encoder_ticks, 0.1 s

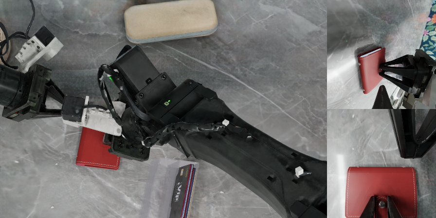R joints 40 131 100 -32 -21 -35, 378 79 31, 9 54 -84, 98 -18 -1, 21. L joints -5 133 107 -70 50 7, 414 142 78, -14 -76 -64, -10 -63 77, 0. Camera 156 1 752, 34 -2 -94, -6 -100 0
2499,3536,3185,1684,1811,1645,21,1994,3559,3265,1253,2617,2129,0

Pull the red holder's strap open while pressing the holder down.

2500,3538,3185,1689,1813,1645,14,1994,3559,3265,1253,2617,2129,0
